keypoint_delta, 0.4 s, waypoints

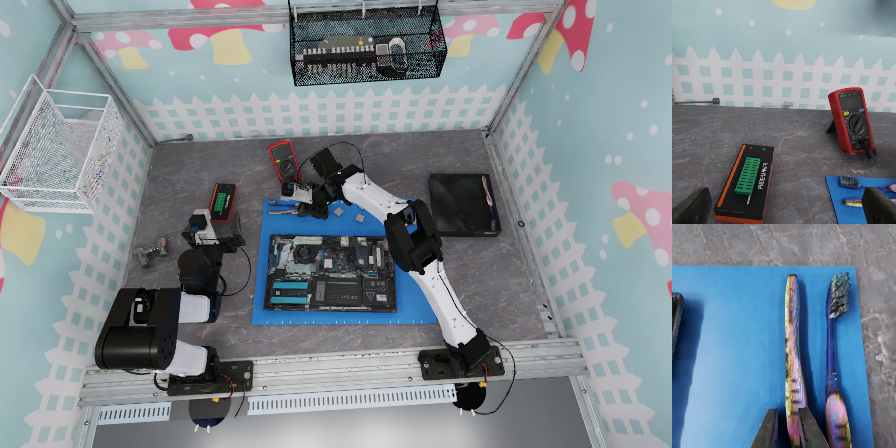R -103 930 533, -65 76 -2, -3 0 100, 15. L -299 809 448, 1 5 100, 100 -8 -1, 94. Camera 948, 0 88 47, 100 0 0

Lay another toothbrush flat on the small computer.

R512447498497499526499498496 L500500500
